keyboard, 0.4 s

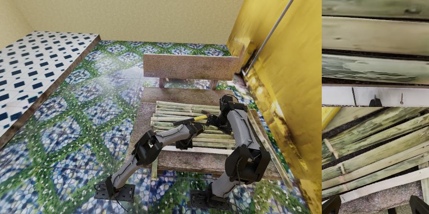R 349 685 399, 7 99 14, 89 0 -46, 92. L 154 824 333, -2 100 -1, 100 1 -5, 1. Camera 859, 1 77 64, 100 -2 0

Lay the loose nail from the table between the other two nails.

L> z18
